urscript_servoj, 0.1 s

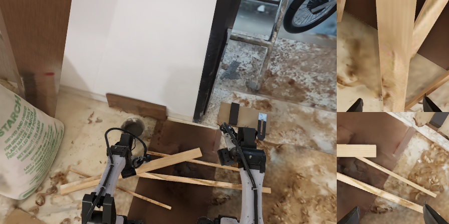R joints -7 79 89 -80 -6 -23, 283 -244 270, 36 7 -93, 29 -96 4, 73. L joints -6 90 62 -62 1 68, 265 203 92, 1 0 -100, -96 -28 -1, 68. Camera 0 -1 1186, 46 1 -89, 0 -100 -1
servoj([-0.1207, 1.3770, 1.5593, -1.3974, -0.1068, -0.3952]) # right
rq_move(52) # right
servoj([-0.1041, 1.5759, 1.0763, -1.0749, 0.0096, 1.1835]) # left
rq_move(65) # left

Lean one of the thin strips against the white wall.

servoj([-0.1231, 1.3706, 1.5631, -1.3975, -0.1065, -0.3925]) # right
rq_move(55) # right
servoj([-0.1062, 1.5821, 1.0458, -1.0398, -0.0028, 1.1832]) # left
rq_move(66) # left
